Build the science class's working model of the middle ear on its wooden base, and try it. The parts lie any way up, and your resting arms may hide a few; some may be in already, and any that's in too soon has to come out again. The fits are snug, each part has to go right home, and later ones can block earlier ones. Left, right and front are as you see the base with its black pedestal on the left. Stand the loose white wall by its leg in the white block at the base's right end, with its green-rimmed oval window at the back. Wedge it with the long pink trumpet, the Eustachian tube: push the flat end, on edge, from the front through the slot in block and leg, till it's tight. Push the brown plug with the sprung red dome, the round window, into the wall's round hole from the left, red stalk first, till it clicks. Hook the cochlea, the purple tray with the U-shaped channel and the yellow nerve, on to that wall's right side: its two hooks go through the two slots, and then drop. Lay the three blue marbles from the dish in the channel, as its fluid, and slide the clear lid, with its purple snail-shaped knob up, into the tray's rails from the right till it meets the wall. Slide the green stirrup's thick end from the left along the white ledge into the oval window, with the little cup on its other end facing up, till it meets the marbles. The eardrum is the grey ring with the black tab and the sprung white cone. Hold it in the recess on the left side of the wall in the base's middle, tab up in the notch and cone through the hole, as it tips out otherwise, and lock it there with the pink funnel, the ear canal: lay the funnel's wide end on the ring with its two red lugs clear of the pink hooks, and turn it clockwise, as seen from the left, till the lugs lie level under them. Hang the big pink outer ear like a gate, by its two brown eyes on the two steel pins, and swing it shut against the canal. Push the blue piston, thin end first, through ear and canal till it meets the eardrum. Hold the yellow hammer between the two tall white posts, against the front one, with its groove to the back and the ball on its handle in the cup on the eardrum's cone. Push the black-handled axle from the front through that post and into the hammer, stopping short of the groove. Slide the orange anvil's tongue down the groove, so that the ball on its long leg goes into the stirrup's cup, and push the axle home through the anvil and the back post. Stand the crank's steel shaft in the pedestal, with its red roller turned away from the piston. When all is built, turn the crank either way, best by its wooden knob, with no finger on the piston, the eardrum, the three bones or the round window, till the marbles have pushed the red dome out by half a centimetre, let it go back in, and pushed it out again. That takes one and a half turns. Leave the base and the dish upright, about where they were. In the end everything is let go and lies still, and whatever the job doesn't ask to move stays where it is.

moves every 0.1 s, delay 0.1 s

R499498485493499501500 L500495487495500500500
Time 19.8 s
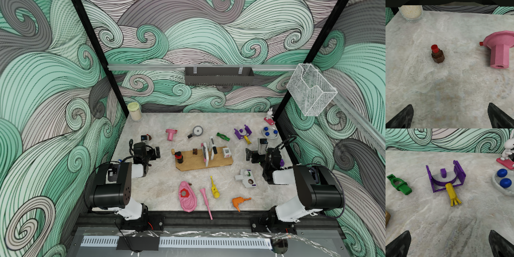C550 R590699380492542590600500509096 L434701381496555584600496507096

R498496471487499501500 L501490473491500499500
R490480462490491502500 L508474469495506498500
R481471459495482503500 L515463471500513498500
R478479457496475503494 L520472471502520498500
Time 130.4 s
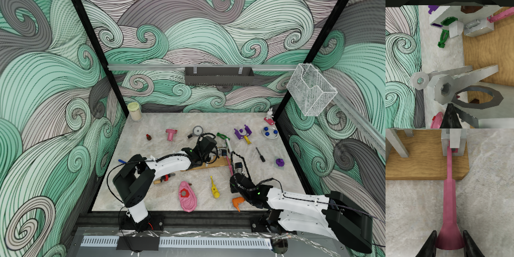C550 R555708338489571570599501515032 L518682371528564572502574433000

R502500500 L499508496497501502500
L498507496497501502500
L498507496497501502500
L499507497498501501500
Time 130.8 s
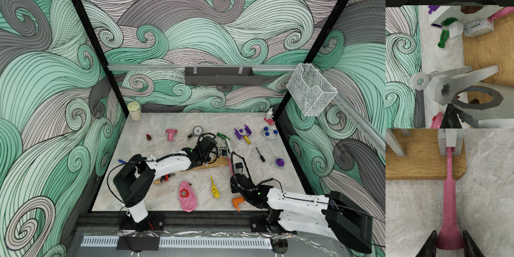C550 R556708338490570570599500514032 L518682371528564572502574433000

L499506497
L499506497
L499506497
L499506497
L499506497
L499506497
L499506497
L499506497
L499506497
R500500501 L499506497
R500500502 L499506497
R500499504 L499506497
R499499504 L499506497
R497499505501499501490 L499506497
R496499505 L499506497
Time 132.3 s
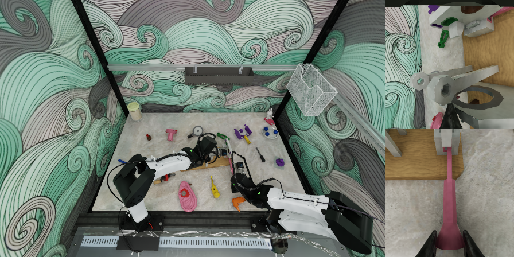C550 R557708338491571570599499513032 L518682371528564572502574433000

R496498505 L499506497
R496498505 L499506497
R495498505 L499506497
R495498505 L499506497
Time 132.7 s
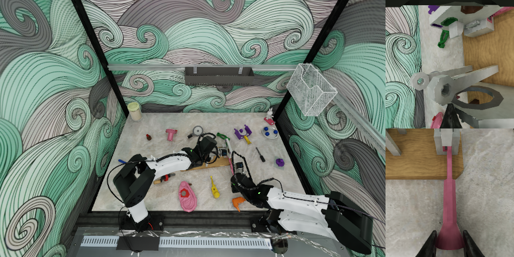C550 R557708338491571570599498514032 L518682371528564572502574433000

R495498505 L499506497
R495497505502500503490 L499506497
R495496505502500503490 L499506497
R495495505502500503490 L499506497
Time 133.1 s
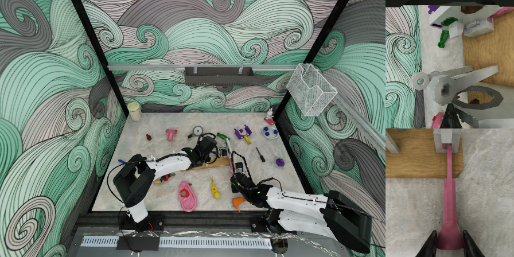C550 R557709338492572569599498514032 L518682371528564572502574433000

R495495505502500503490 L499506497
R495495505503500503490 L499506497
R495495505503500503490 L499506497
R495495505503500503490 L499506497
R495495505503500503490 L499506497
R496495500502500502490 L499506497
R496496495501500502490 L499506497
R497496495 L499506497
R498496493 L499506497
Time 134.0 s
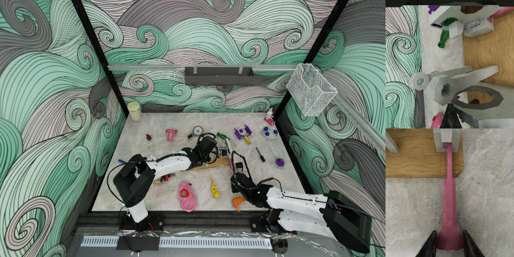C550 R556709338491571569599499514032 L518682371528564572502574433000

R500497490 L499506497
R501499490 L499506497
R504501491 L499506497
R507503492498502498490 L499506497
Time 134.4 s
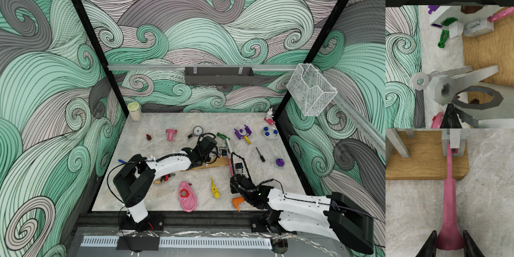C550 R554707337488570571599502515032 L518682371528564572502574433000

R507504495498501498490 L499506497
R507503498498501498490 L499506497
R506504500498501497490 L499506497
R503504502498500498490 L499506497
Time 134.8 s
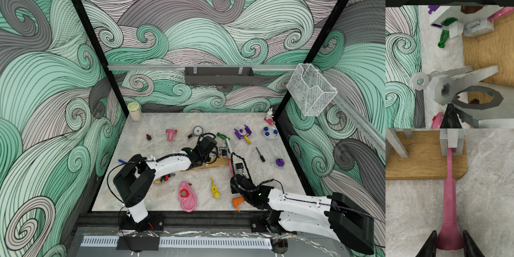C550 R555707338489570571599502513032 L518682371528564572502574433000

R501504501498499498490 L499506497
R499502500 L499506497
R498501498 L499506497
R497501498 L499506497
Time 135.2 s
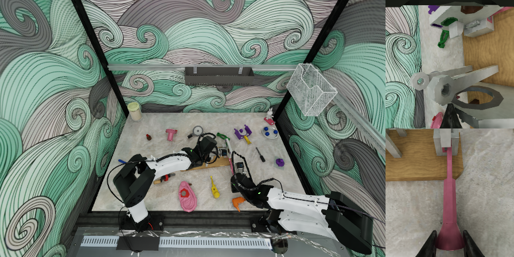C550 R556708338491570570599500512032 L518682371528564572502574433000

R497501497 L499506497
R497500498 L499506497
R498500498 L499506497
R498500498 L499506497
R499500498 L499506497
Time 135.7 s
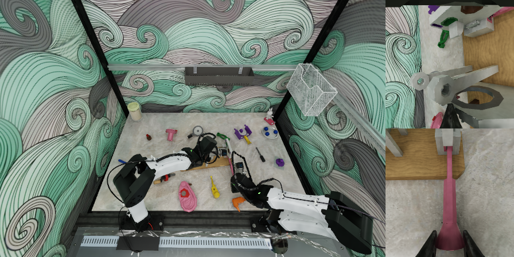C550 R556708338490571570599500513032 L518682371528564572502574433000

L499506497
L499506497
L499506497
L499506497
L499506497
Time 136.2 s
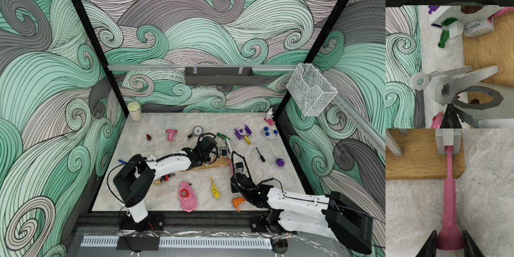C550 R556708338490571570599500514032 L518682371528564572502574433000

R499500499 L499506497
R497499499 L499506497
R497499499 L499506497
L499506497
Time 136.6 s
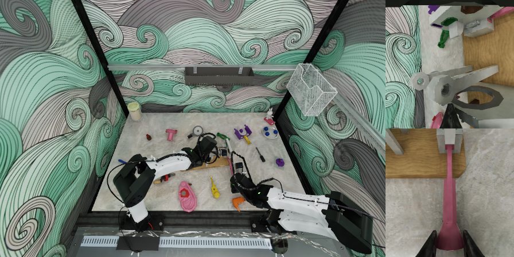C550 R555708338490571569599500515032 L518682371528564572502574433000

L499506497
L499506497
L499506497
L499506497
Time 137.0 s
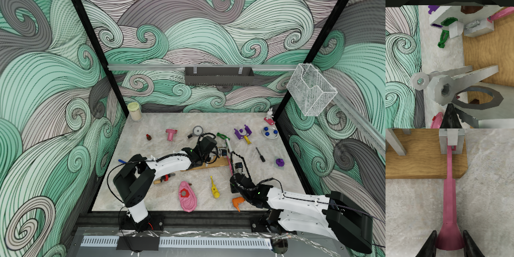C550 R555708338489571569599501514032 L518682371528564572502574433000

L499506497
L499506497
L499506497
L499506497
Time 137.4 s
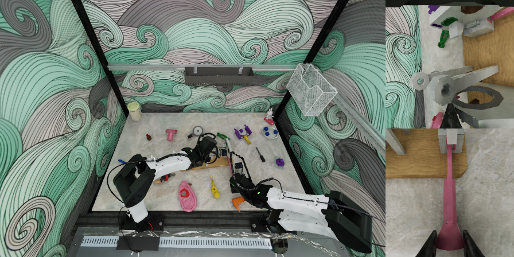C550 R555708338490571569599500514032 L518682371528564572502574433000

L499506497
L499506497
L499506497
R501500501 L499506497
R501500503 L499506497
R501500504 L499506497
R500500504 L499506497
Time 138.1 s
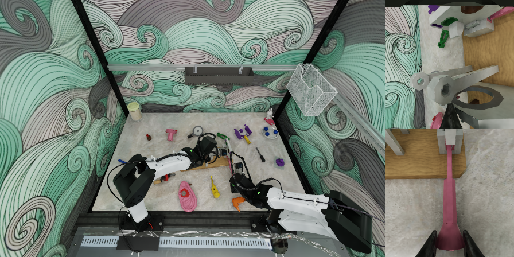C550 R556708338491571569599500513032 L518682371528564572502574433000

R499499505 L499506497
R498499505 L499506497
R497498506 L499506497
R496498506 L499506497
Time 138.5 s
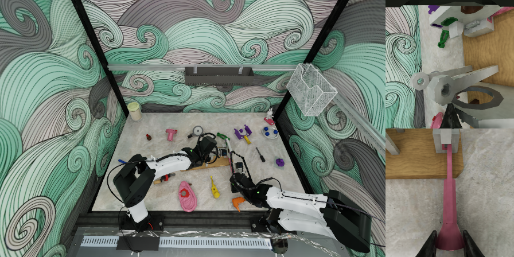C550 R557709338492572569599498513032 L518682371528564572502574433000

R495497505 L499506497
R495496505 L499506497
R494496505501499503490 L499506497
R494495505501499503490 L499506497
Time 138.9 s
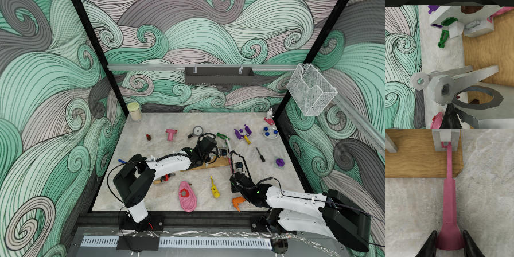C550 R557709338493572569599498513032 L518682371528564572502574433000

R494495505501499503490 L499506497
R494495505502499503490 L499506497
R494495505502499503490 L499506497
R495495505502499503490 L499506497
